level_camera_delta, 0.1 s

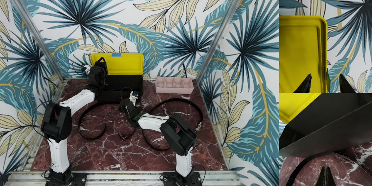R -80 767 521, -30 47 83, 83 55 -1, 0. L -218 588 707, -3 -3 100, 1 -100 -3, 48. Camera 894, 2 79 62, 100 -2 0

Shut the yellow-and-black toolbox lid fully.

R485507525506513512501 L506504503502503500501
